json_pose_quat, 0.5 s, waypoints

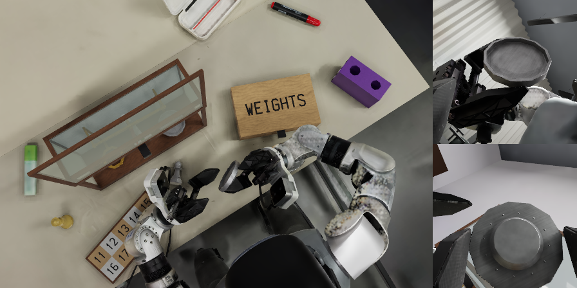R 197 -39 216, 11 76 64, 19 -65 73, 61. L 208 6 187, -6 -78 62, -46 57 68, 79. Camera 151 26 952, 15 -10 -98, -54 -84 0
{"right": {"position": [0.197, -0.039, 0.216], "rotation": [0.061, -0.090, -0.412, -0.905], "gripper": 0.061}, "left": {"position": [0.208, 0.006, 0.187], "rotation": [0.877, 0.417, -0.131, 0.201], "gripper": 0.079}}

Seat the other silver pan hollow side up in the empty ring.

{"right": {"position": [0.198, -0.040, 0.218], "rotation": [0.061, -0.090, -0.411, -0.905], "gripper": 0.055}, "left": {"position": [0.206, -0.002, 0.190], "rotation": [0.882, 0.407, -0.139, 0.195]}}
